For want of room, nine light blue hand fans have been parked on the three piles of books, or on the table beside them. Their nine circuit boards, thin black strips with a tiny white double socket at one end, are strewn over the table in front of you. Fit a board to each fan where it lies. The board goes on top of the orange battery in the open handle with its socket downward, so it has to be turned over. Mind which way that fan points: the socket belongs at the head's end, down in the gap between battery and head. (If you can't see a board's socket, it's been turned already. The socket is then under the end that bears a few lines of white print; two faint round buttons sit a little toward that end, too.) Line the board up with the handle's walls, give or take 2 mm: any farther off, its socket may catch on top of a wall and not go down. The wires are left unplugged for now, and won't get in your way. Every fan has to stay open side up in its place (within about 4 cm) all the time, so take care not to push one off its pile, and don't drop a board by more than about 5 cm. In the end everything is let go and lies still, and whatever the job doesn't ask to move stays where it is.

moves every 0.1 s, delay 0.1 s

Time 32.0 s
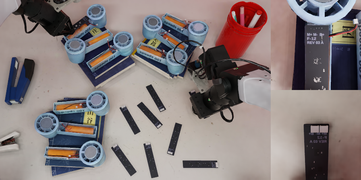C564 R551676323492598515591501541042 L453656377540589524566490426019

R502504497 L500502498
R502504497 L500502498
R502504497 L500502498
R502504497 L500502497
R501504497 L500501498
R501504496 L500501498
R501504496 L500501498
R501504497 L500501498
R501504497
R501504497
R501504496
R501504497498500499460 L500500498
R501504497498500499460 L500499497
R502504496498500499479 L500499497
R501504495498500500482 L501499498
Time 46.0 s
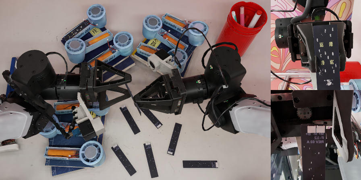C564 R502627306403501477503600494019 L500626315600500502500600499074

R499489500505499502490 L500502499
R499489500505500502490 L500502499
R499489501505500503490 L500502499
R499489500505500503490 L500502499
R499489500505500503490 L500502499
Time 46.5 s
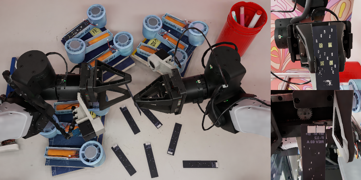C564 R502627306403501477502600494019 L500626315600500502500600499074

R499491500505500502490 L500502499
R499492500504500502490 L500502499
R499492500504500502490
R499492500504499502490
R499492499504499502490
R499492500504500502490
R499492500504500502490 L500501499500500500460
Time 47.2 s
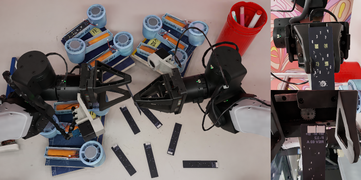C564 R502627306403501477502600495019 L500626315600500502500600499074

R499492500504500502490 L500500499500500500460
R499492500504500502490 L500500500500500500460
R499492500504499502490 L500499501500500500465
R499492499504499501490 L500498501500500500474
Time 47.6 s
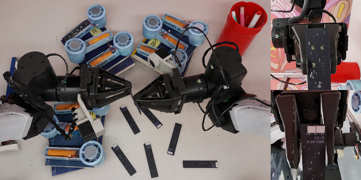C564 R502627306403500477501600496019 L500627315600501502499600498023

R499493499 L500496501501500499482
R499493500 L500496501501500499483
R499493500 L500496501501500499483
R499493500501500501514 L500496501
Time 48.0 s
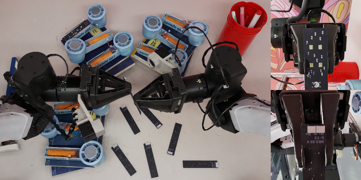C564 R502627307403501477501600497019 L500627315600501502499600498019

R499493500501500501513 L500496501
R499493500501500501511 L500496501
R499493499 L500498501
R499493499
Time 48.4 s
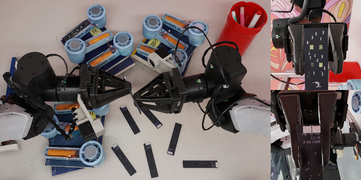C564 R502627307403501477502600496030 L500626315600500502500600499019

R499493499
R507493502 L493499502
R515493505 L486500503
R518495506506500496500 L488499501476500500490
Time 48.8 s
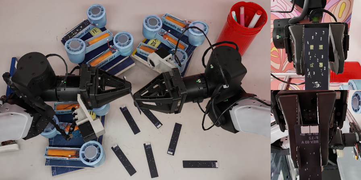C564 R502627307403501477502600496030 L499626315600500502500600500019

R519497506509500490500 L491499500453500500490
R515499502511498486509 L496498496434501499490
R515509498510497483509 L497498496425501499490
R516522496508497479505 L497497496420501499490
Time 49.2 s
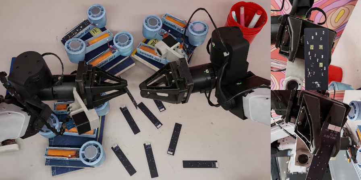C564 R505623311403508479507600506036 L497627316600500503501592460019

R517526495508498476500 L497497497417501498490
R515529493508497475500 L492497503435498504490
R514529491508496476500 L486498510454496511490
R513528490507496477500 L483498517469494516490
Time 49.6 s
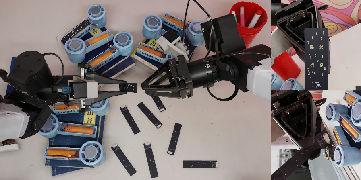C564 R508627313406529481526595516038 L496628316600504504502544410019

R511525494508496478500 L484498521477494519490
R509520498509496479500 L486509519479494521490
R507518499509495480500 L485517517479493523490
R507518500509495480500 L484519517480492523490
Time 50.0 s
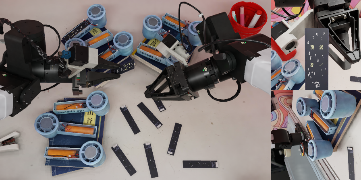C564 R511635313416552482547584526038 L493624325597522509504524403019

R507518501508495480500 L484521518481491523490
R507518501508496480500 L483520518482490523490
R506518501508496480500 L483518518483490523490
R506517501508496480500 L484514518484490522490
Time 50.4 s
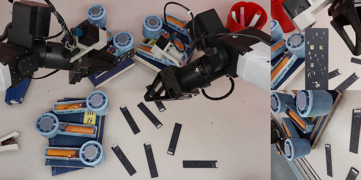C564 R511639313427566484559573535038 L490628331590541512509510401019

R506517503508495480500 L485513517485489522490
R507516504508495480500 L484513517485488522490
R508517503507495480500 L484513517486488522490
R508516502507495479500 L484512518486486521490
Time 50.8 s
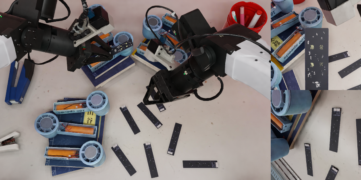C564 R512644314442580487569557544038 L487631340578560516519501402019

R508516502507495479500 L484512517486485521490
R508515502507495479500 L484511515486485521490
R508516503506495479500 L484511516487484521490
R509515503506495479500 L483512515488484520490
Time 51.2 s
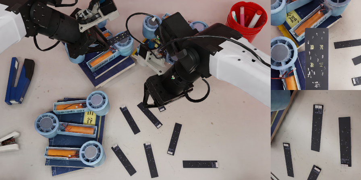C564 R512650315462592491577537552038 L483634349560577519535496406019

R509515503506495479500 L482513514488483520490
R509510501504497484500 L485509506491487515490
R508508501504497485500 L486508505492488514490
R508507501503497486500 L486507504493489513490
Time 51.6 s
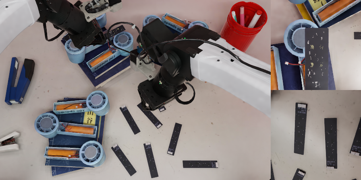C564 R512654316476597495579523558038 L480637354546587520547496412019

R507507500503497486500 L488506507494489513490
R506506499501498490500 L490505503495492510490
R507504499501499491500 L490505500495493508490
R506503499500499491500 L491504499496493507490
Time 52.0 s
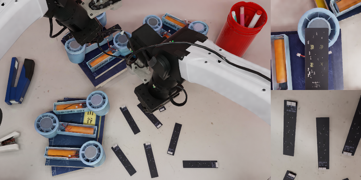C564 R513656316486599498579512561038 L477639357533592521556498417019

R505503499501499491500 L491504501496493507490
R504504498500498491500 L492504501496493508490
R506505497500499491500 L492505502496493508490
R506504498500499491500 L493504500497494507490
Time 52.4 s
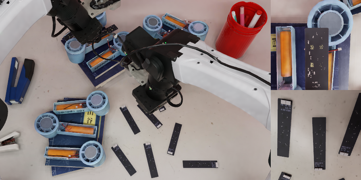C564 R513657316492600500578506563038 L476641358527594521561500421019

R505502498500500493500 L494502498497496505490
R505500498499500495500 L495500496498498503490
R505499498499501497500 L497498497
R504499498498501497500 L498498497
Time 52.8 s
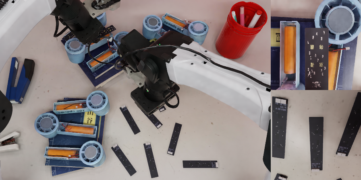C564 R513658316496600501577502564038 L475642359522595521564502423019

R504499498498501497500 L498498497
R504499498498501497500 L498498496
R505499497498501498500 L498498496
R505499497498501498500 L498498497
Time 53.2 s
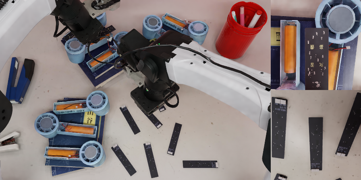C564 R513658317497600501577502564038 L475642359522595521564502423019

R504499497 L499498497
R504499497 L499498498
R504499497 L499498498
R505499497 L499498498
R504499497 L499497498
R504499497 L499497498
R503499498 L499498498
R503499498 L499500498
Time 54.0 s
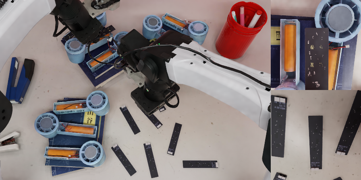C564 R513658316497600500577502564038 L474642359522595520564502423019

R503499498
R503499498
R503499498
R503499498
R503499499
hold
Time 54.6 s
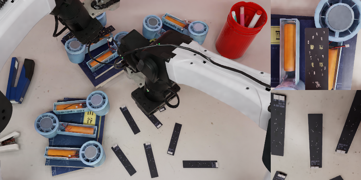C564 R514658316498600500577502564038 L474642358522596520564502423019

hold
hold
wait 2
R496510505 L500504514499500501490
R492521510 L501509526
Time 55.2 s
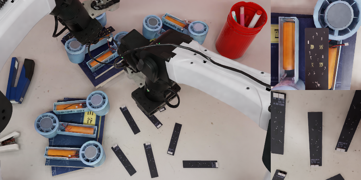C564 R514658316498600499577502563038 L474642358521596519564501423019

R489530513500500499500 L500517534497500501490
R489531514 L497524526495501503490
R490522513 L492520516494501503490
R491517511503499502500 L489518505495501503490
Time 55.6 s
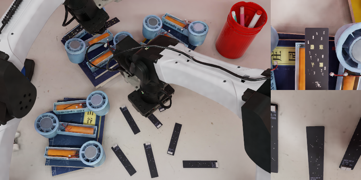C564 R512668318501600496577501563038 L477647371521596519564501423019

R493516508502499502500 L488515499496502502490
R494517506 L488514498497502502490
R496517503 L489511501
R497516502 L491506505
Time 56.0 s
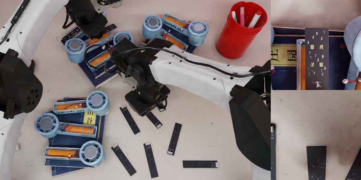C564 R510671320500600498577501563038 L474652370518597514564499423019

R499512500 L494501505
R501513499 L494497503503502499490
R502514498 L494495502503502499490
R502516498 L492496499503501499490
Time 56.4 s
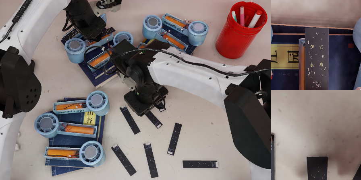C564 R509673321499600499577501563038 L473657370518598512564498423019

R502516498 L492491500504501498490
R501513498 L493490500504501498490
R501509498 L494490502503501498490
R502507498 L495490500
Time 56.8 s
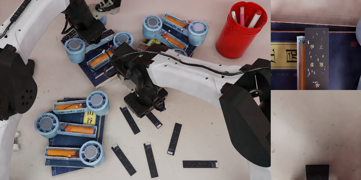C564 R509676321499600498577501563038 L472658370518598513564499423019

R502507498 L495490500
R503507497 L496490500
R503506497 L496490500
R503507497 L496490500
R503506497 L496490500
R503506497 L496490500
R503506497 L496490500
R502506497 L497491499
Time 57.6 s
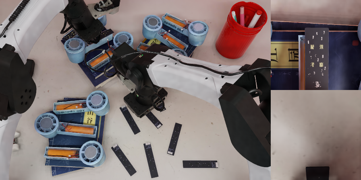C564 R509676321499600499577501563038 L472658370518597513563499423019

R502506497 L499492499
R502505497 L501495499
R502505498 L502497499
R502505498 L502497499
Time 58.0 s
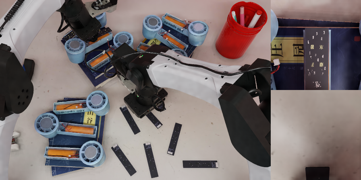C564 R509676321499600499577501563038 L470656370519597514563499423019

R502505498 L502497499
R502505498 L503497499
R502505498 L503497499
R502505497 L502497499
R503505497 L502497499
R503505497 L502497499
R503505497 L503497499
R503505496 L502497499
R503505496 L502497499
R503505497 L503497499
R503505497499499498461 L501499499500500500514
R503505497499499498461 L500500500500500500512
R502505497499499499482 L500499500500500500510
R503504497499499499482
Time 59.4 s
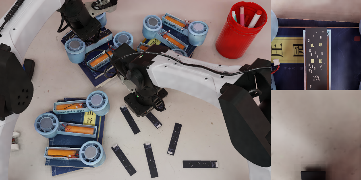C564 R509676321500600500577501563019 L470656370519597514563499423030

R502504497498499499482
R502504497
R502504497
R502504497
R502504496
R502504496
R502504496
R502504497
R503504497
R503504497
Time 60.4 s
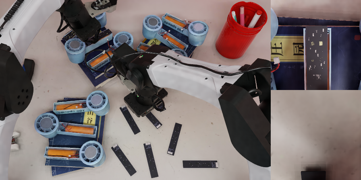C564 R509676321500600500577501564019 L470656370518597514563499423030

R502504497
R502504497
R502504497
R500492499501499502490 L501493500502500499500
R497480502504499504490 L501485501503500499500
R498473502503501511490 L501472501506500498500
R499466503502503517490 L501460501509500497500
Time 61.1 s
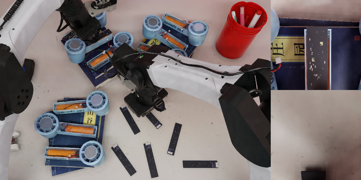C564 R509676321499600500577501564019 L470655370519597515563499423030

R497460503501504523490 L502457491506498490540
R494458506501504526490 L504459482502496484540
R491460503500503528490 L507472472497495479526
R488461500499502528490 L509483470494494477506
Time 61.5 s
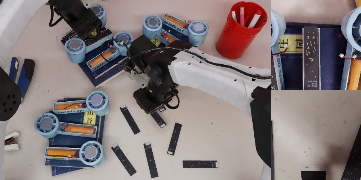C564 R512668320481598498579516559018 L471641365529594520564497424071

R488461499498502528490 L512490470492493475500
R487459500498502529490 L516490471492493474500
R487458500498502529490 L517487471493494473500
R488457499498501529490 L517485471493494473500
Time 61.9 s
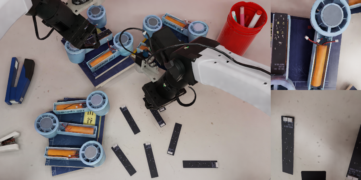C564 R513663320463593495577534554018 L472639355544589514566478428074

R488456498498501529490 L517484470492494473500
R488456498498501530490 L517484470491495473500
R488455498498501530490 L518486469490496473500
R488454498498501530490 L517487469490496473500
